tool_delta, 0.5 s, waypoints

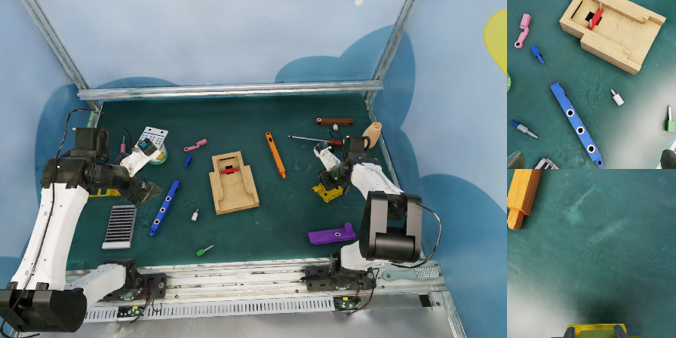R 238 871 520, -24 87 43, 87 0 49, 24. L -278 701 410, 43 81 40, 67 1 -74, 91. Camera 946, 0 84 54, 100 0 0

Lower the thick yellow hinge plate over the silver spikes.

R669411543489496519489 L500500500
